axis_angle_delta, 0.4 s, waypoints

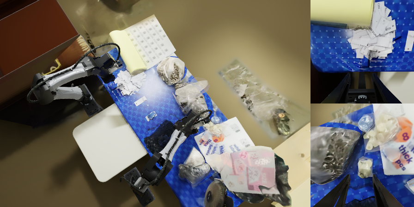R 461 -193 63, 47 -9 -88, -30 -95 -6, 51. L 208 314 114, 24 0 -97, 0 -100 0, 48. Camera 185 -204 1256, 13 20 -97, 83 -56 0

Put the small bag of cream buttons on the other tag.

right position: 0.5 -0.5 -0.1; rotation: -0.52 0.73 -0.45 1.4; gripper: 5.0
left position: 0.0 0.0 0.0; gripper: 4.8
